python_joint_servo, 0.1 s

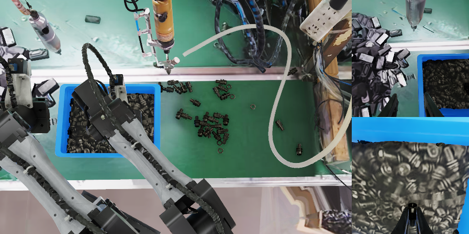R joints 68 134 115 -60 9 35, 215 271 55, 22 12 -97, 52 -85 1, 12. L joints 73 69 60 -54 24 39, 146 429 184, 51 27 -82, 47 -88 0, 38. Camera 31 32 1070, 25 13 -96, 47 -88 0
right.servo_j([1.180, 2.335, 2.012, -1.054, 0.161, 0.618])
right.gripper.move(0.012)
left.servo_j([1.282, 1.205, 1.048, -0.951, 0.425, 0.688])
left.gripper.move(0.038)

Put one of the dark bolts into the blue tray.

right.servo_j([1.183, 2.329, 2.010, -1.053, 0.154, 0.615])
right.gripper.move(0.000)
